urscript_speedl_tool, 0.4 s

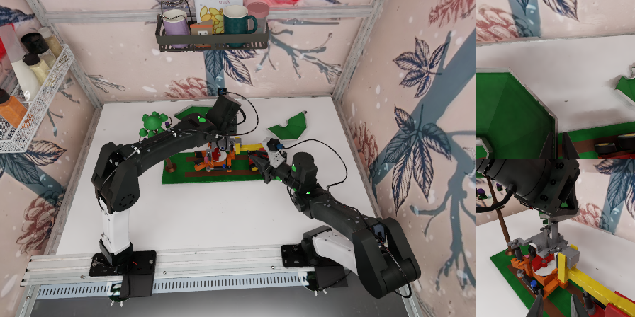R 61 701 479, -73 16 67, 68 3 73, 25. L -45 681 617, 9 62 78, 100 -3 -9, 9. Camera 893, 0 83 55, 100 0 0

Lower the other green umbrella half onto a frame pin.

speedl(in_tool([0.027, 0.221, -0.003, -0.39, -0.17, 0.23]), a=5) # right
rq_move(188) # right
speedl(in_tool([0.002, 0.003, -0.011, 0.02, 0.00, -0.01]), a=5) # left
rq_move(183) # left
